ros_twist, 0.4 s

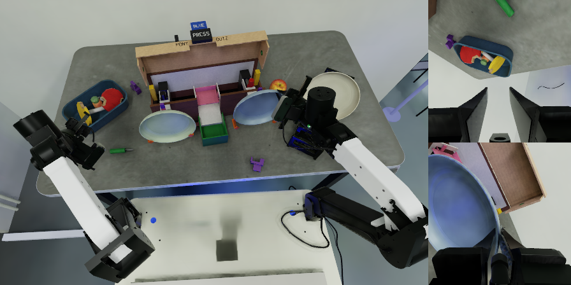R 327 -193 236, 87 33 -37, 48 -39 79, 5. L 222 428 223, 66 27 -71, -66 66 -36, 30. Camera -150 31 819, 47 -1 -88, -5 -100 -1

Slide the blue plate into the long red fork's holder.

right_twist: {linear: {x: 0.020, y: 0.007, z: -0.020}, angular: {x: 0.01, y: 0.05, z: 0.02}}
right_gripper: {position: 0.000}
left_twist: {linear: {x: 0.000, y: 0.000, z: 0.000}, angular: {x: 0.00, y: 0.00, z: 0.00}}
left_gripper: {position: 0.030}
